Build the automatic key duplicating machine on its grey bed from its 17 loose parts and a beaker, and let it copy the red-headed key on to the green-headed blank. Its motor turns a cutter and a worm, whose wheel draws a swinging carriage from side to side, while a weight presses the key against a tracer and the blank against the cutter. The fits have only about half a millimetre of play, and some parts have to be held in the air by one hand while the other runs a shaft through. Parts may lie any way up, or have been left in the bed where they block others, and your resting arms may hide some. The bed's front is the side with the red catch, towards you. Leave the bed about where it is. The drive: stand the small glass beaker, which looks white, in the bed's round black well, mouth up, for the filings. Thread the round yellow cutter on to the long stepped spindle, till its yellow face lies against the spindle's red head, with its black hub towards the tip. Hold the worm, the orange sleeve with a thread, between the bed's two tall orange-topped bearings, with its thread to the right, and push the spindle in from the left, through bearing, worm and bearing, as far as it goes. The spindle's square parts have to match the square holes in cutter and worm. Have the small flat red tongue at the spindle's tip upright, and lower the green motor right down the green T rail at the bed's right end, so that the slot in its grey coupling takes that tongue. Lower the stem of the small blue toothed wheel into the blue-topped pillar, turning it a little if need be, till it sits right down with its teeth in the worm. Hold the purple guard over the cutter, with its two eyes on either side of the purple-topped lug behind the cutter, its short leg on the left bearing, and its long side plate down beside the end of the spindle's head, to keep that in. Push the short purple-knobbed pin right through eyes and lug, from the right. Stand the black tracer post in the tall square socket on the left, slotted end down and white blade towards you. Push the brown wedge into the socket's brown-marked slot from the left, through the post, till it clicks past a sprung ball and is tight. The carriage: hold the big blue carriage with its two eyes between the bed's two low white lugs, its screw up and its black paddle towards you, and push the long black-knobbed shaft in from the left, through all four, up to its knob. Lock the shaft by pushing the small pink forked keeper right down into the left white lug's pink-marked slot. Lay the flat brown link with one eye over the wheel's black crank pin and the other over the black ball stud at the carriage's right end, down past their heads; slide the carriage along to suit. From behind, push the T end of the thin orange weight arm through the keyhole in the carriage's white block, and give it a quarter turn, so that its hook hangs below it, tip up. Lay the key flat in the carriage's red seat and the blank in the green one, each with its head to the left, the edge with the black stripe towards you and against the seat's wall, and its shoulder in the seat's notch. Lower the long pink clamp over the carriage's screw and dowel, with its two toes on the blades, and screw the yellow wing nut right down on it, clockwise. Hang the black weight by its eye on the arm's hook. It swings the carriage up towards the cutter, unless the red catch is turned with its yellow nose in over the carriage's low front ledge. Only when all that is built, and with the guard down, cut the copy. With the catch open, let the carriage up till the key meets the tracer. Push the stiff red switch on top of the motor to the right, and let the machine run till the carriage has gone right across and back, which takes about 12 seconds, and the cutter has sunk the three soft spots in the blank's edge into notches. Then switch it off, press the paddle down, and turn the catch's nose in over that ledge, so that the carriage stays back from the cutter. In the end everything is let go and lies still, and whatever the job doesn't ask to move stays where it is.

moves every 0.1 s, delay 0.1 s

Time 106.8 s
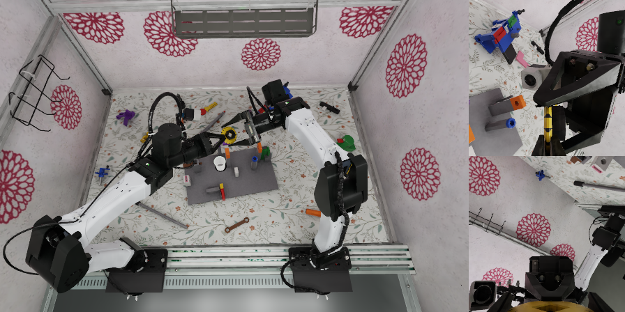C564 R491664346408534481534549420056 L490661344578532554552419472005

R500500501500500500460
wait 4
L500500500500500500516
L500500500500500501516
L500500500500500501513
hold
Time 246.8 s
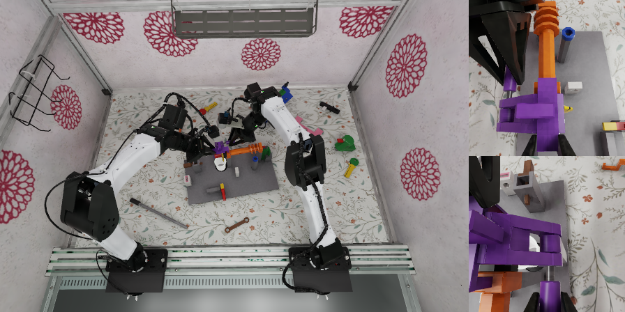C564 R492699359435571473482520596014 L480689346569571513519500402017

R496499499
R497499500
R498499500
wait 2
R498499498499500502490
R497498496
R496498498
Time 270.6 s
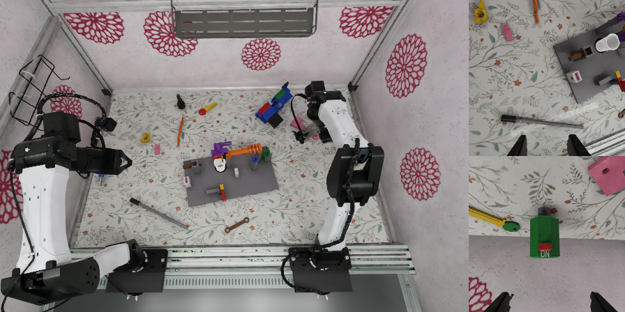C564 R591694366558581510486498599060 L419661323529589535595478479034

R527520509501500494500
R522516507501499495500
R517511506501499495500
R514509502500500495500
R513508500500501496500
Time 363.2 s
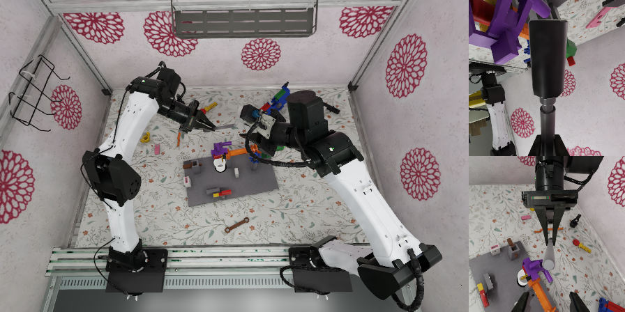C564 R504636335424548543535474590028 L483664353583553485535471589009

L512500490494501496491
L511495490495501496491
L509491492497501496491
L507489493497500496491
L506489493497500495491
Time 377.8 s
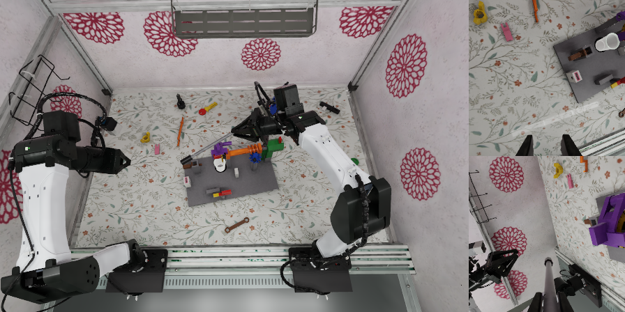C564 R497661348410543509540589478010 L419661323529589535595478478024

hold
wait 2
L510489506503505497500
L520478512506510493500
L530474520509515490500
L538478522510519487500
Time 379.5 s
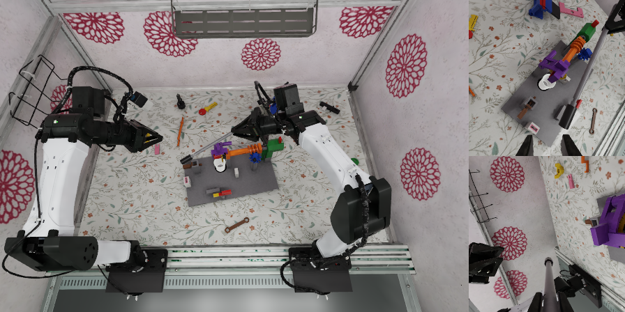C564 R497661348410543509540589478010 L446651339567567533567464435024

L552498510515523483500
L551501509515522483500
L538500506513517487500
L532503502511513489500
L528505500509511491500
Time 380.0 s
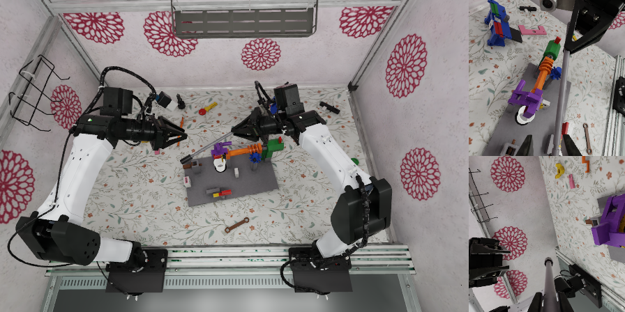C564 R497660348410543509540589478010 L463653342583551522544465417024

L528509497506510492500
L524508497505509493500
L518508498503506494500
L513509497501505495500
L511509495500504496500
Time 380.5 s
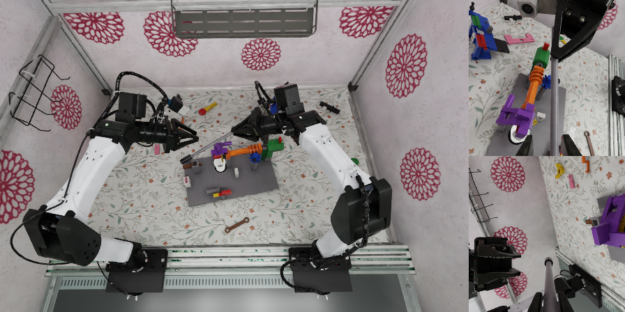C564 R497660348410543509540589478010 L471657341587545518535467412024

L509508495500504497500
L509508494500504497500
L509508494500503497500
L509509493499503497500
L507506494499503497500
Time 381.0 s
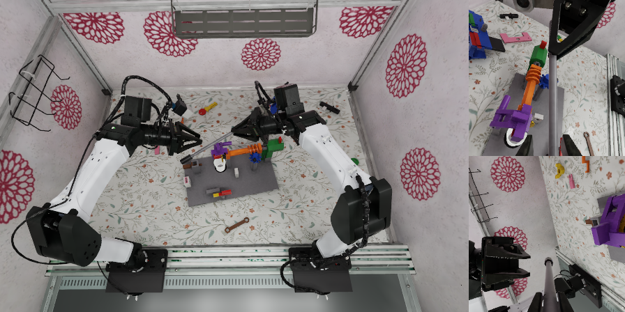C564 R497660348410543509540589478010 L473660341588545516533466412024

L505501495500503497500
L504500496501503498500
L504500496501503498500
L504500496501503498500
L504500496501503498500
L503500496501503498500
L502501497
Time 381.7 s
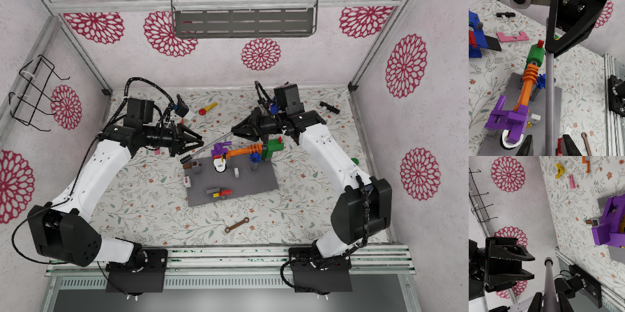C564 R497660348410543509540589479010 L474661340589544514531465412024

L501501498
hold
hold
hold
L508503504500498499500
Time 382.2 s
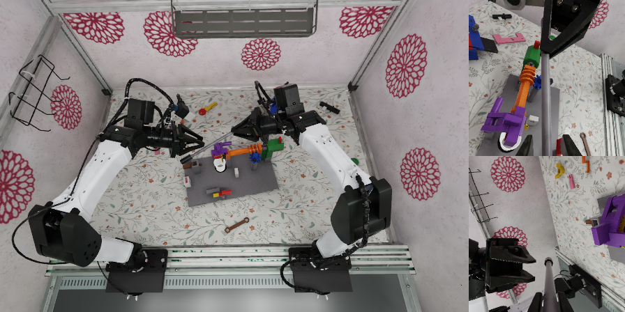C564 R497660348410543509540589479010 L474661339590543513529465411024

L515505507501497499500
L514504507501497499500
L511504509501496500500
L508505510500495501500
L506507509499495502500
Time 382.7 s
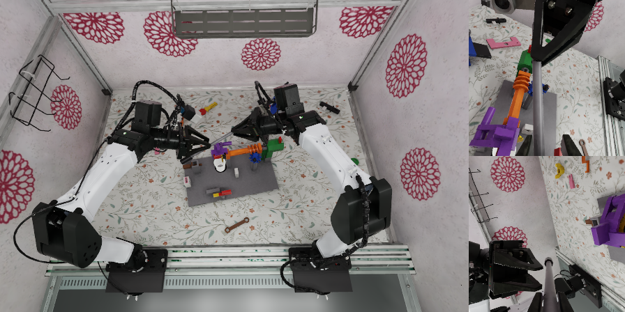C564 R497660348410543509540589478010 L480662339591540511526465410024

L506508509499495503500
L505508510500495503500
L505508510500495503500
L505509508499495503500
L505510506498496503500
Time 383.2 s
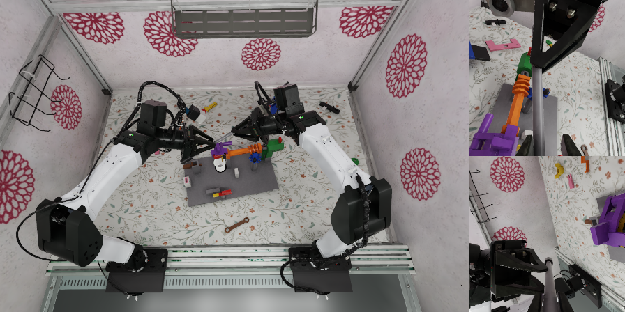C564 R497661348410543509540589478010 L483663339591539512527466410024

L506510505498496503500
L504508505498496503500
L502506505499496503500
L500505505499496502500
L499504505499497502500
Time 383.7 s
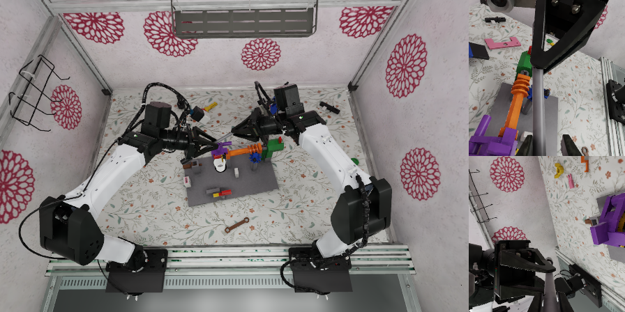C564 R497661348410543509540589478010 L485665339591540512527465410024

L499504505499497502500
L499503505499497502500
L499503505499497502500
L499501505500497502500
L499501504
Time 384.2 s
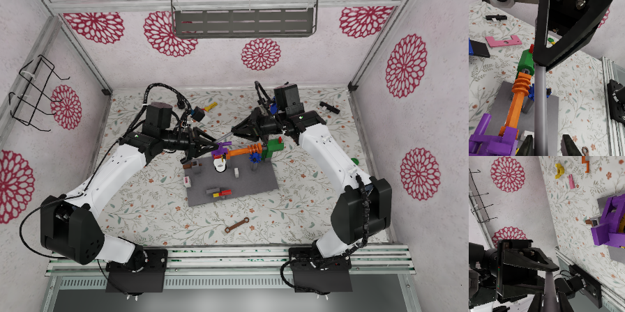C564 R497660348410543509540589478010 L485666340590541513529464411024

L499499503
L499498502
L500498501
L500498501
L500498500
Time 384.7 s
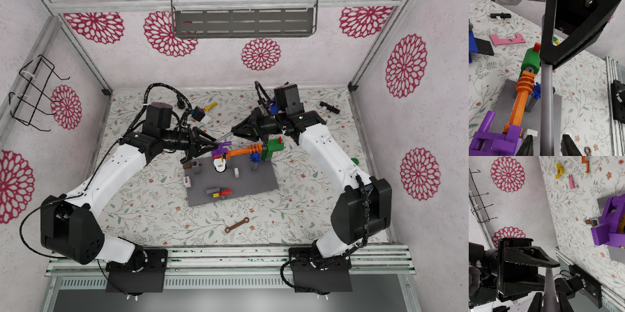C564 R497660348410543509540589478010 L485666341590542514531465412024

L500498500
L500498500
L500498500
L500498500
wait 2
L500499500500500500476
L500499500500500500476
L500499499500501499491
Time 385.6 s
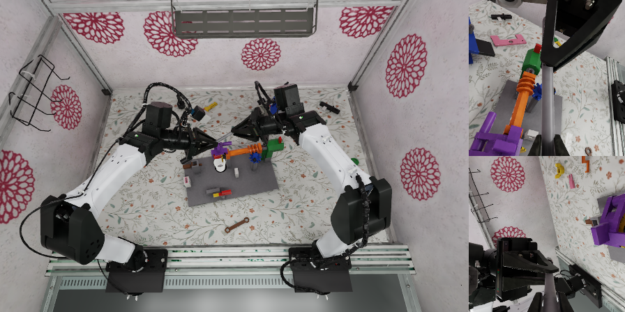C564 R497660348410543509540589478010 L485666341589542514531465412009

L500499499500500499491
L500499499500500499491
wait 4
R500500501500501500516
R500500501500501500516
R500500500500501500513
hold
hold
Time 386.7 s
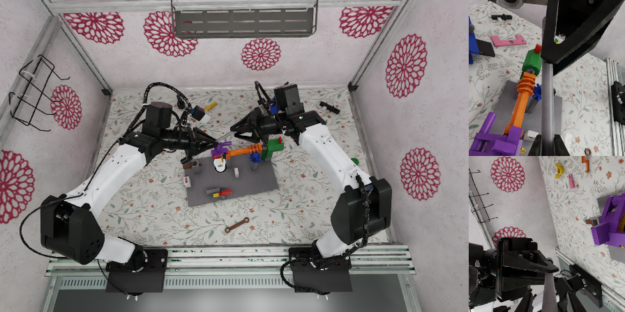C564 R497660348410543509540589478024 L485666341590542515531464412009

hold
R509498496499499499500
R518497492498497499500
R528493490498497499500
R534485489499497500500
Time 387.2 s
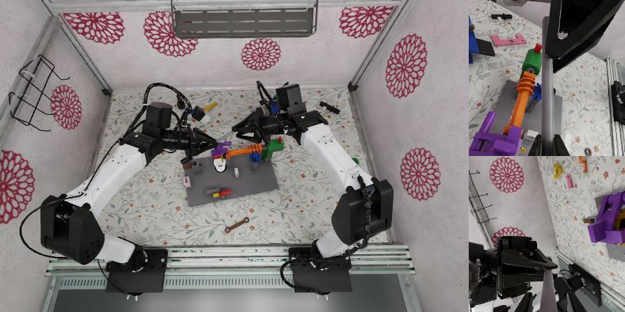C564 R500661348411544509541588477024 L485666341590542515531464412009

R535479489502496500500
R534478488504495500500
R527486494507494499500
R520495500509494499500
R515500506511494498500
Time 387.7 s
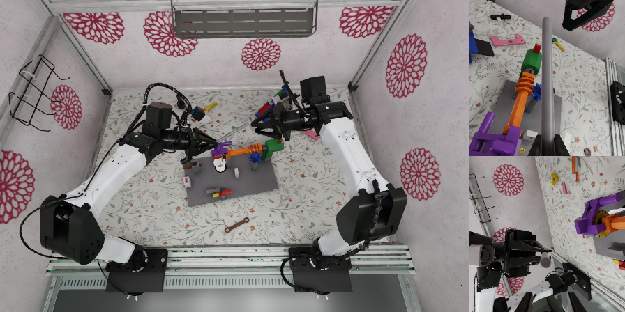C564 R514654349412546513543588482024 L485666341590542514531464412010

R514503511511495498500
R516509521515495496500
R519519529518495493500
R521527534520494491500
R521530537522494489500
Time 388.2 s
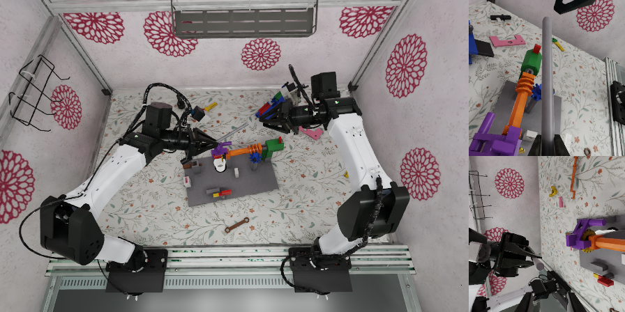C564 R520655354413546518547588501024 L485666341590542514531465412010

R522529538524494487505
R522529538525494486505
R522529539525494486505
R523530539525493485500
R524532540524493485500
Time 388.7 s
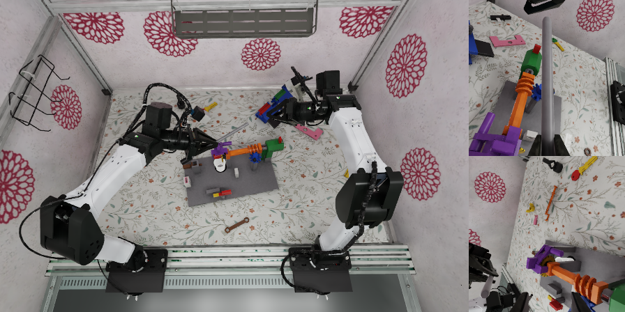C564 R528663366419552527558577528031 L485666341590542514531465412010

R524532539524493484500
R525533538523493483500
R525533538523493483500
R526534538523493482500
R526535538522493482500
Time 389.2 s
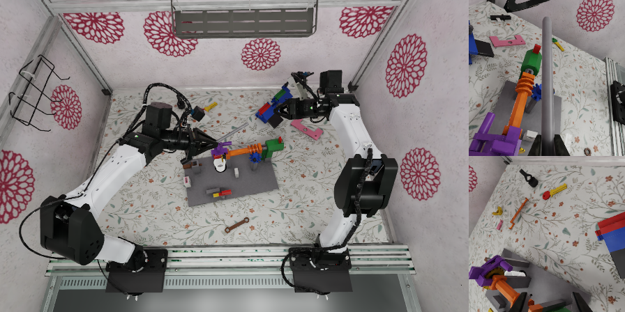C564 R536673379426556537567554551031 L485666341590542514531465412010

R526536538522493481500
R526536538521494481500
R526537538521494480500
R525535536519494481500
R520529529514495485500
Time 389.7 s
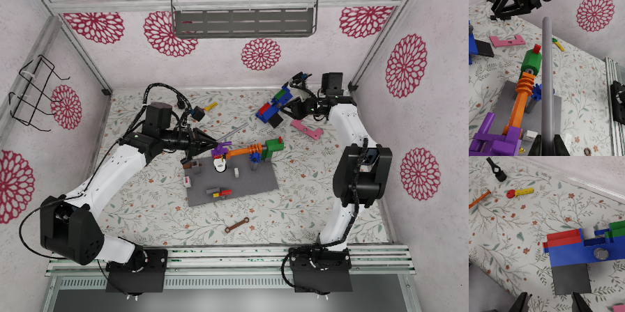C564 R544684391435560547571524566031 L485666341590542514531465412010

R516527525511496487500
R513524521509497490500
R512525520507498491500
R511525518505498492500
R509522514503499494500
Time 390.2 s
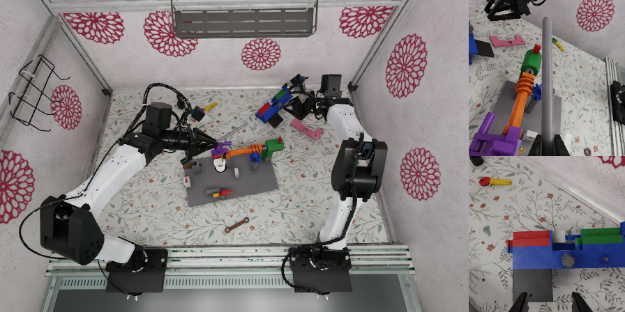C564 R548690398441561553570505572031 L485666341590542514531465412010

R507520511501499496500
R504519509
R502521509
R501523508
R500524508498499498500
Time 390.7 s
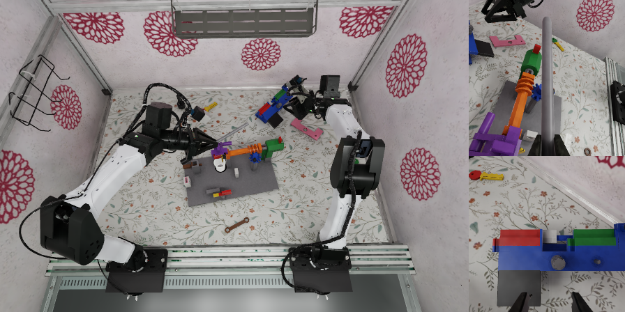C564 R549693400442561554569500572031 L485666341590542514531465412010

R499522507
R500519507
R501517505
R501515505
R500515504
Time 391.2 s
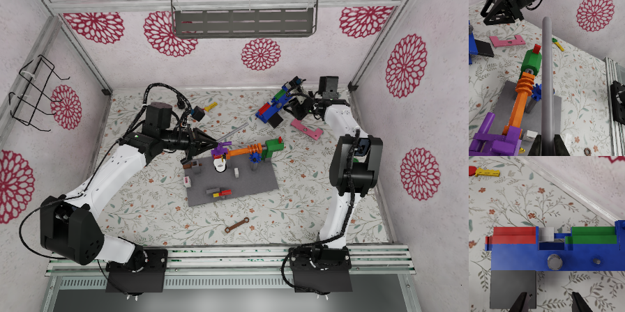C564 R550695401443562554569500572031 L485666341590542514531465412010

R500515504
R501515504
R500514502
R500510500
R500503500
hold
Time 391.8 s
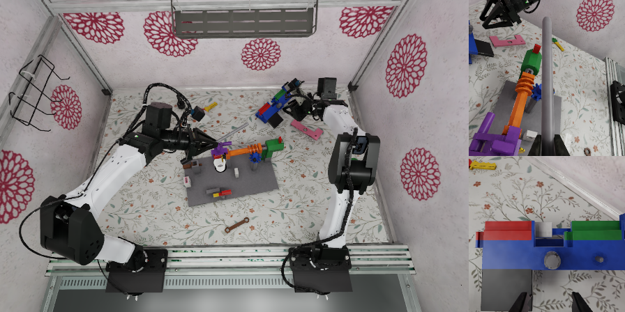C564 R550699402443563553569500573031 L485666341590542514531465412010

hold
hold
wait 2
R496506506500501499500
R493510512
R492511512
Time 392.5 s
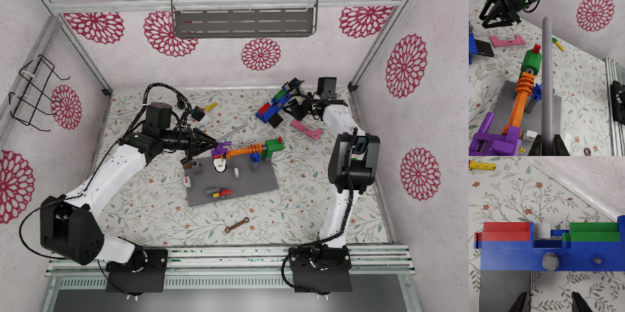C564 R550699403444563554569499573031 L485666341590542514531465412010

R491512511
R491509509
R494504509
R494503509
R494503508
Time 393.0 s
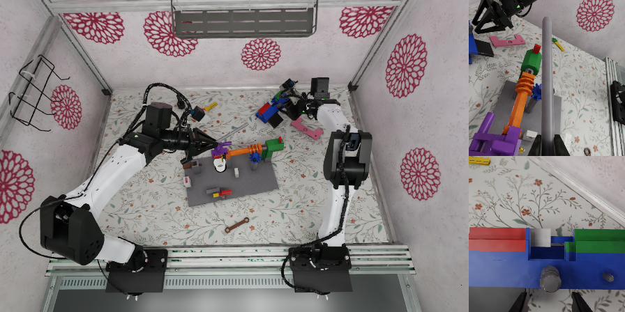C564 R546704406444564553568499573031 L485666341590542514531465412010

R494504508
R494505507
R493506507
R494505507
R495504506
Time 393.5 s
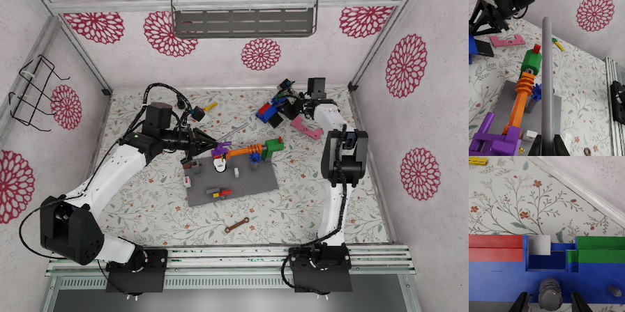C564 R544706408444564553568499573031 L485666341590542514531465412010

R497501505
R498499504
R499498503
R499499503
R499499502
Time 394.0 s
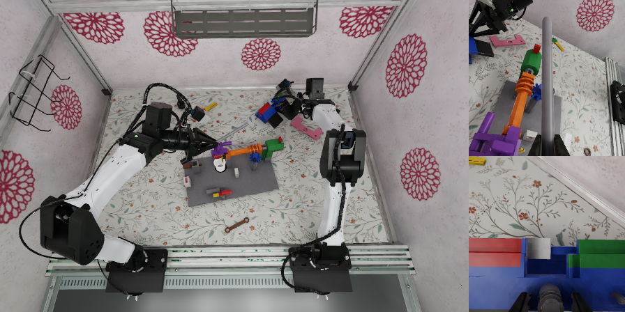C564 R544706409445564553568499573031 L485666341590542514531465412010

R499500502
hold
hold
hold
hold
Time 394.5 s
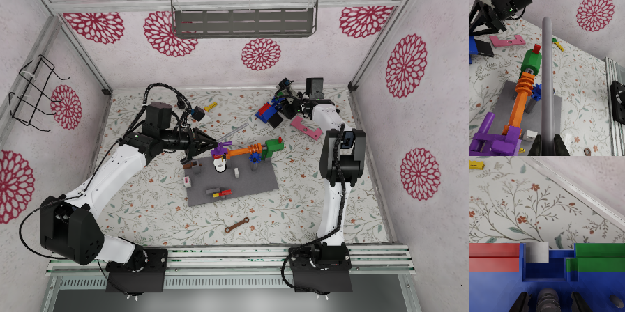C564 R543706410445563554569499572031 L485666341590542514531465412010

R500501499499500500469
R500501499499500500469
R500501499499500499485
R500501499499500499484
R500501499499500499484
hold
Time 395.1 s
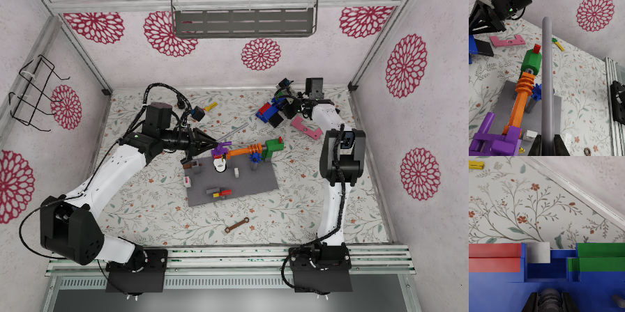C564 R543706410445563554569499572017 L485666341590542514531465412010

hold
hold
hold
R503493498498502499490
R506484498496504498490
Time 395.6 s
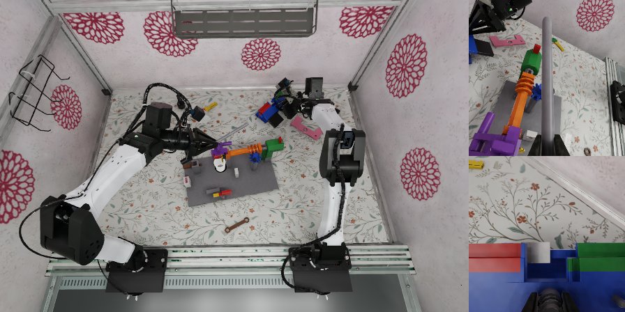C564 R543706410445564554570499572017 L485666341590542514531465412010

R505472504497507494490
R503460512500510492490
R500458515503509493490
R499451509505508494490
R501449501504507494490
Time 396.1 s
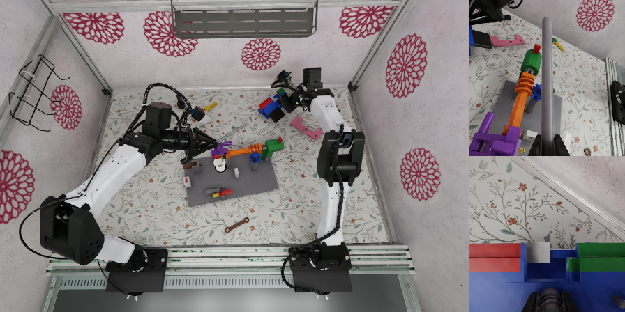C564 R544699412456571555575495566017 L485666341590542514531465412010

R504447496504508494490
R502437488505507495490
R498428481506506496490
R497429484508504498490
R495423482510504499490
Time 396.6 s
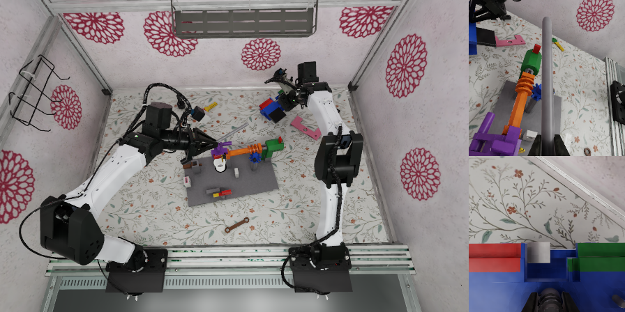C564 R544695407468580551578492562017 L485666341590542514531465412010

R497434488510503501490
R495441480508504501490
R491445471505504501490
R487446463503504501490
R489449472505503502490
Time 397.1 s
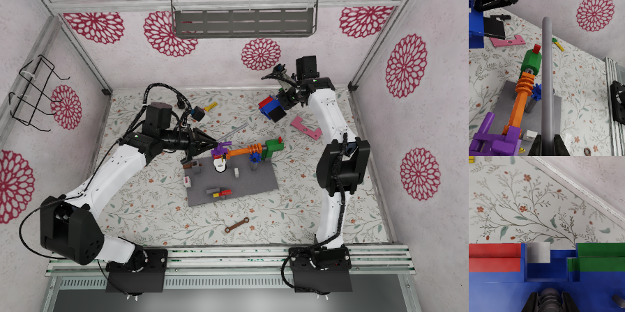C564 R542683399472581552580490559017 L485666341590542514531465412010

R489452471505503502490
R490457468504504502490
R488461460502505502490
R489463470503503503490
R488462469504503503490
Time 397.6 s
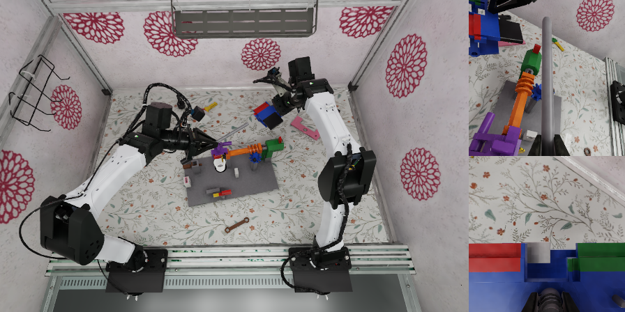C564 R536677386475584548581491558017 L485666341590542514531465412010

R488463468504504504490
R487466460502505503490
R489467469503504503490
R488467469504504504490
R490471467504505504490
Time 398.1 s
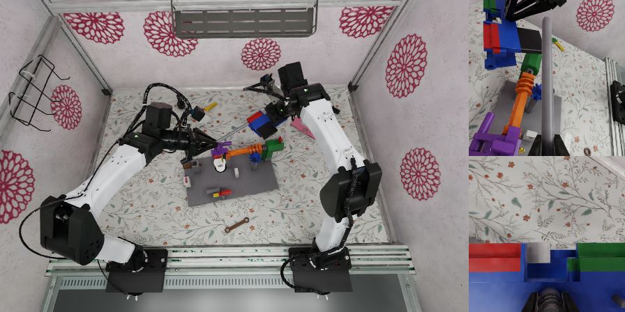C564 R530672374476586544582493557017 L485666341590542514531465412010

R489474463502505504490
R486472458502505504490
R486472458502505504490
R493476469503505504490
R495479468503506504490
